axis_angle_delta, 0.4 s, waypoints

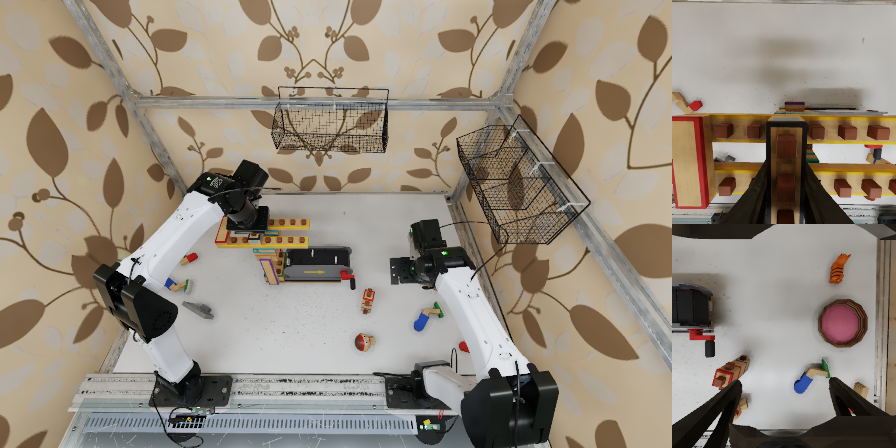R 267 -283 179, 40 0 -91, 0 -100 1, 93. L 368 152 249, 35 0 -94, 0 -100 0, 31. Camera -112 -76 867, 63 1 -78, 1 -100 0

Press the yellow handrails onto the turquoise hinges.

right position: 0.0 0.0 0.0; gripper: 9.4
left position: -0.8 0.4 -3.3; rotation: 0.44 0.90 0.00 6.5; gripper: 0.7
